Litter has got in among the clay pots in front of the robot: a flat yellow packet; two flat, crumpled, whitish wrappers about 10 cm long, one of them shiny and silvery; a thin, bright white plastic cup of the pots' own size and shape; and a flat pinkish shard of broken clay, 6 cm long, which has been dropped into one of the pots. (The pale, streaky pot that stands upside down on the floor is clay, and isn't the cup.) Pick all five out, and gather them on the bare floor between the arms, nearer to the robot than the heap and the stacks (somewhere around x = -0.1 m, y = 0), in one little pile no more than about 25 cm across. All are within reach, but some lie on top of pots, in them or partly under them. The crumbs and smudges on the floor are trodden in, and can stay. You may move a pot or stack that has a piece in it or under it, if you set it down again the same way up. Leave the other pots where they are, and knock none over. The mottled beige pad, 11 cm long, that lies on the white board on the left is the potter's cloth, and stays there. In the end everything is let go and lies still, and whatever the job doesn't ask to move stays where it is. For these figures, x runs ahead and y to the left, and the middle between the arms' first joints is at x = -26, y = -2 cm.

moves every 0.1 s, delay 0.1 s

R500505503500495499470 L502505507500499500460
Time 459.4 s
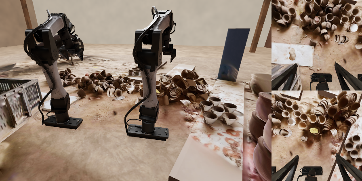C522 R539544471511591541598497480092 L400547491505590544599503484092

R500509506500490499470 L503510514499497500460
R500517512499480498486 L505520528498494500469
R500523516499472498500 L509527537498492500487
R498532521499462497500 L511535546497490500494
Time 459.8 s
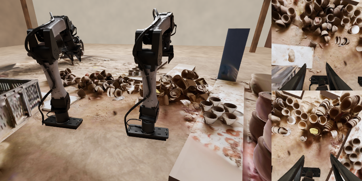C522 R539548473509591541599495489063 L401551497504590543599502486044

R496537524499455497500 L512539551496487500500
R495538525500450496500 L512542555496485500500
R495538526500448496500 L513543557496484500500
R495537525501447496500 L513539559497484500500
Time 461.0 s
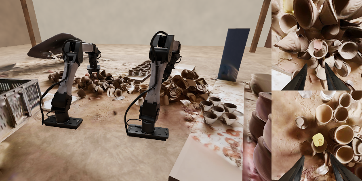C522 R541586492473595518535492593063 L413595547491596527598503521041

R487519509503490501500 L502511519505497500500
R488514503500494502500 L502503513504498500500
R490509501499496503500 L501500509503498501500
R492505501500497503500 L501500507
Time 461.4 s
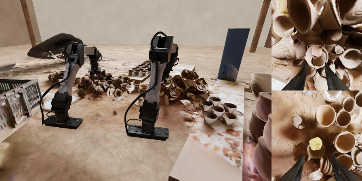C522 R539591495473594519526488596063 L414600551491595528597503523041

R493505501500498503500 L501499507
R493505501500498503500 L501498507
R493504501500498502500 L501498507
R494503501500498502500 L501497507
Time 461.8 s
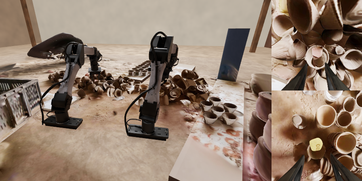C522 R539591495473594519526488596063 L413600551490595528597503524041

R495502501 L502497505
R497501501 L502498503
L502499501
hold
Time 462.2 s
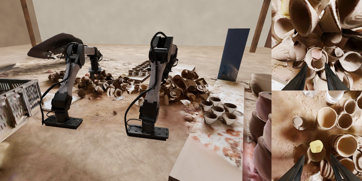C522 R537592495471594519524489596063 L414600552489595530597503524041

hold
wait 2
R495510502499498500500 L499501501500501497500
R489519503499497500500 L498503502500501494500
R487523502498497501500 L498505502500501492500
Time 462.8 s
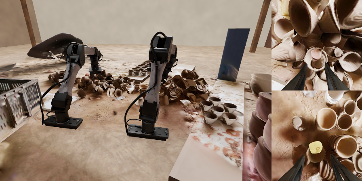C522 R537592496471594519524488596063 L414600553489595530597503524041

R489520501497498501500 L498508500499501490500
R494514501 L495510498497501489500
R496512501 L493513496496501489500
R497508500 L494513496496501490500
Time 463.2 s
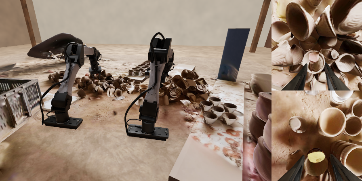C522 R533600497470594516520489597063 L414600555496594534597495524041

R499504499 L496515495496502490500
L498515493496502492500
L498514492495502494500
L497511492496502496500
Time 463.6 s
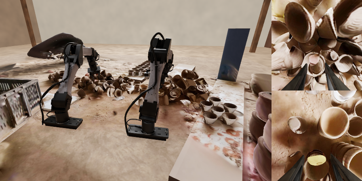C522 R532601497469594516519490598063 L414601556503594534596488525041

L497510493496502497500
L496510493496501498500
L495510493496501498500
L495510493496501498500
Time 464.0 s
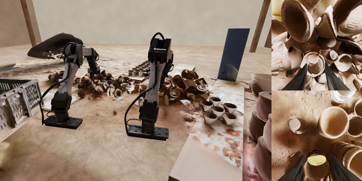C522 R532601497469594516520490597063 L414602556505594533596487524041

L497507495497501499500
L500504497
L501502497
L501501498
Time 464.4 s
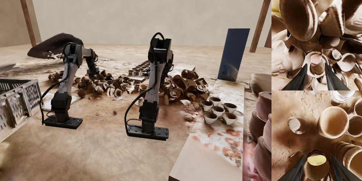C522 R532601497469594516521490597063 L413603555506595531596486524041

hold
hold
hold
L501502501501500500495
L501505503501500500495
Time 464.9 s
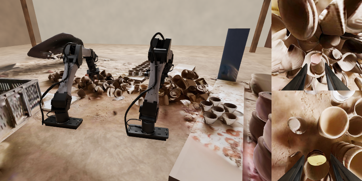C522 R532601497469594516521490597063 L413604554506595530596486524040

L501507504502500500500
L502506506503500499500
L502507504
L502505505503500499500
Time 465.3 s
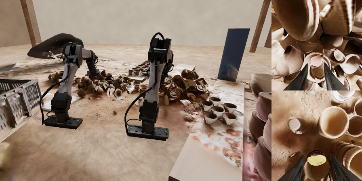C522 R532601497469594516521490597063 L413607555507595530596486523037

L502505505503500499500
L502505504
L501502504
L501502504503499499500
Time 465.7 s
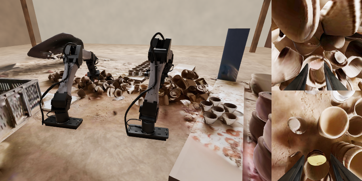C522 R532601497469594516521490597063 L413609555507595532596485523037

L501502504
L501500502
hold
hold
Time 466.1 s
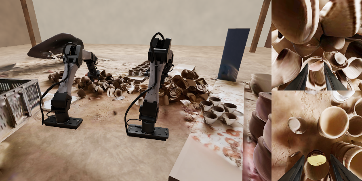C522 R532601497469594516521490597063 L413609556507594533596484523037

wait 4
R500500500500500500495 L501500502501499500495
R500500500500500500495 L501500502501500500495
R500500500500500500490 L501499502501499500490
R500500500500500500490 L501499502501499500490
R500500500500500500490 L500498502501499500490
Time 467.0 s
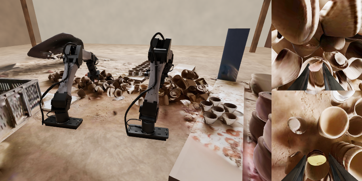C522 R532601497469594516521490597052 L413610556508594533596484523030

R500500500500500500490 L500500500500500500495
R500500500500500500490 L500500500500500500495
R500500501500500500490 L500500500500500500495
R501500500500500500490 L500500500500500500505
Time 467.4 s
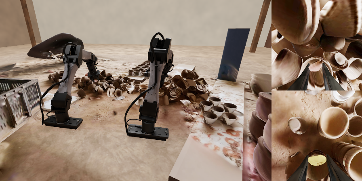C522 R532601496469594516521491597042 L413610556508594533596484523029

R501500500500500500495
R501500501500500500495
R500500501500500500495
R500500501500500500505
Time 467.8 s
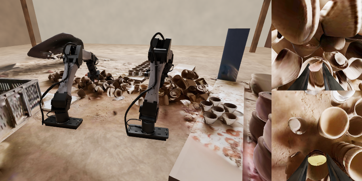C522 R532601496469594516521491597042 L413610556508594533596484523029

hold
R499491502 L499493502
R497481504501500499500 L499487504
R497469506 L499480507
R496460508503500498500 L498474510503500500500
R496460508503499498500 L498466510504500500500
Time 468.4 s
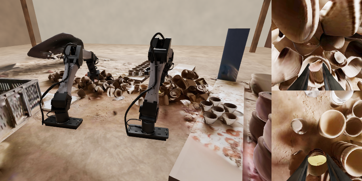C522 R532597496469594514521492597042 L413608556507595531596485523029

R496464507504499498500 L498462508503500500500
R497475505504500499500 L498465508503500500500
R497484504503500499500 L498472507504500500500
R497487503503500499500 L498483505
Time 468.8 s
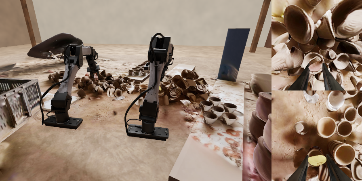C522 R531590497469594514521492597042 L413598557507594532596484523029

R497487504503500499500 L497489503
R497487504503500499500 L497490503
R497487504503499499500 L498491503
R498489502503499499500 L498491503
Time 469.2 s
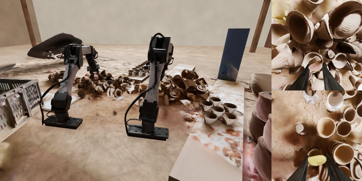C522 R531589498470594515521491597042 L413597557508594533596484523029

R499492501 L498491503
R499494500 L497493503
R499494500 L498496502
R499495500 L498499501
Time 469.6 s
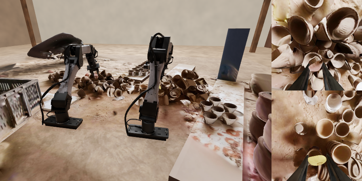C522 R531588498470594516520490597042 L413595558508594534596484523029

R500497500
hold
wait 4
R494501495498506499500 L502500490499502500500
R487502491496511498500 L505499480498504500500
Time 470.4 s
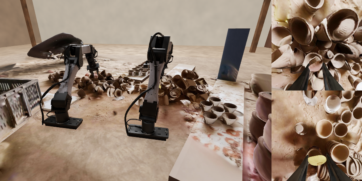C522 R530587498470594517521489597042 L413595558507594534596484523029

R474503480491520497500 L510497461496507501500
R467507472487527496500 L516483451498510500500
R460511465482536495500 L520472444500512500500
R458513462480543494500 L526471442500514499500
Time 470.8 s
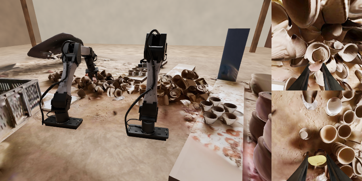C522 R521586493477596516535493593042 L413600546507597524597488520029

R457518461479548492500 L529478439498516499500
R458521462479551491500 L528485437497516499500
R460526463478553490500 L526490435496515499500
R462529464479554490500 L526491435496515499500
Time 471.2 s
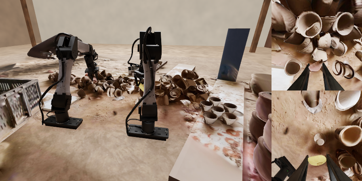C522 R503588481488599504567505574042 L419595527510598518599489507029

R463533464479554489500 L526493435497515499500
R463535464480554489500 L526496433496515499500
R467535468481551489500 L525500433495514499500
R471538471481548489500 L524503433495514499500
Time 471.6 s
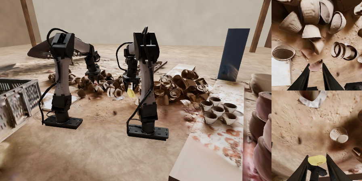C522 R488595471494599489593509535042 L426595508512599510599489493029

R480547478484537491500 L523506433494514499500
R487553482488527493500 L523508433494514499500
R496552485490517495500 L522510434494513499500
R501548485491510496500 L522511433494513499500
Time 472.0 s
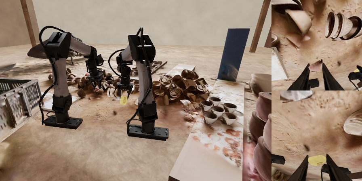C522 R481606467496598481600504501042 L433597488512599501597489479029

R503540488493505497500 L520512436494511499500
R503533487493503498500 L520513438494510499500
R504524488494502498515 L515523453496506499500
R504518488494501498515 L510532466498503498500
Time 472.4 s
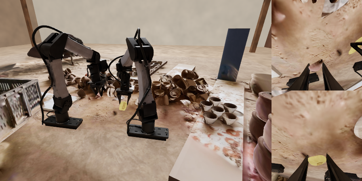C522 R480615467496598480600503496045 L439602470510599493593488465029

R504505491494501498509 L503536478
R505493493494500498500 L500534483
R514478498497500499500 L499527487
R521466508502499500500 L498523486496500501500
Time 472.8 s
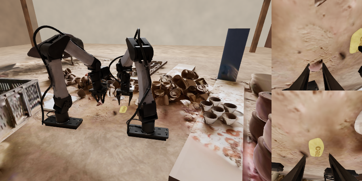C522 R481614464498597476600501495056 L441612466512599494592486463029

R541462510508497501500 L498515487497500501514
R556463512513494501500 L499509488498500501514
R570467508514492500500 L498495490498500500509
R577473502512489498500 L496483492
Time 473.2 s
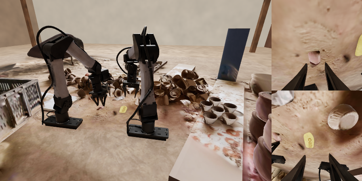C522 R494600468494599485600505494056 L441616465511599492592487463042

R581482499510487497536 L502467503501501499500
R582489498510485496536 L514453520507503496500
R582498499509484497516 L528451539512506494500
R581502500509484497500 L535456548514508495500
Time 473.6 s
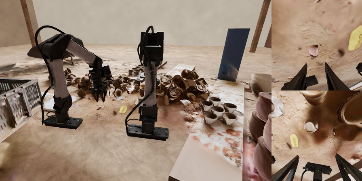C522 R521590470495600501600505497091 L442606467510599491592487462042

R580506504511483498500 L540465554515510497540
R577507508511483499500 L541473556514511499540
R576508511512482501500 L544479557515513500525
R575509512512483502500 L547484559515513500507
